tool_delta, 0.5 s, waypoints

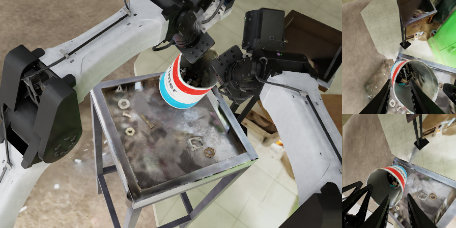R 212 500 436, -1 80 60, 66 46 -60, 37. L 148 491 512, 40 77 50, 66 13 -74, 40. Camera 694, 15 83 54, 98 -18 0

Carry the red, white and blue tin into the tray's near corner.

R500503504499501500499 L512497489501505500499
